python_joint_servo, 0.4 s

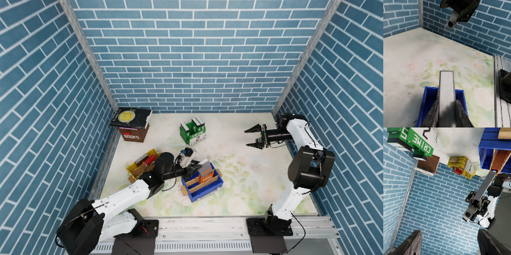R joints -12 108 93 -92 -69 52, 341 -224 255, 12 93 -35, -94 0 -34, 64. L joints -40 66 30 17 26 -5, 226 18 203, 37 -89 -28, -88 -43 21, 20. Camera -130 60 895, 65 -1 -76, -1 -100 1
right.servo_j([-0.217, 1.878, 1.628, -1.599, -1.204, 0.915])
right.gripper.move(0.064)
left.servo_j([-0.702, 1.145, 0.530, 0.297, 0.454, -0.080])
left.gripper.move(0.020)

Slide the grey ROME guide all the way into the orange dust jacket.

left.servo_j([-0.763, 1.129, 0.525, 0.255, 0.371, -0.007])
left.gripper.move(0.000)
